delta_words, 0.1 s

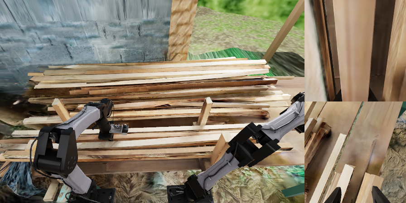R 639 561 363, 52 82 23, 41 -1 -91, 45. L -229 737 384, 11 99 -5, 4 -5 -100, 26. Camera 807, 0 75 66, 100 0 0

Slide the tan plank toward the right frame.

R right 0 tipaway 0 close 1 L right 26 up 3 away 2 ccw 1 tipright 2 close 11
